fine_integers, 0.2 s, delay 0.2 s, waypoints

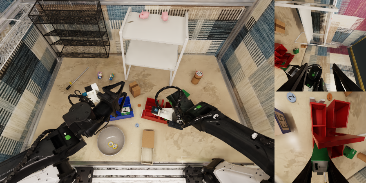R 246 -158 87, 32 13 -94, 92 -27 27, 34. L 273 60 301, 82 -57 -6, 10 3 99, 59. Camera -2 0 744, 52 1 -86, 0 -100 -1
24586,-15788,8666,23812,18363,5117,3364,27282,5972,30128,14538,8408,6755,5945

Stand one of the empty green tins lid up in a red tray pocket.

23987,-16589,8866,23885,18360,5192,2262,27276,5977,30196,14544,8392,6713,5946
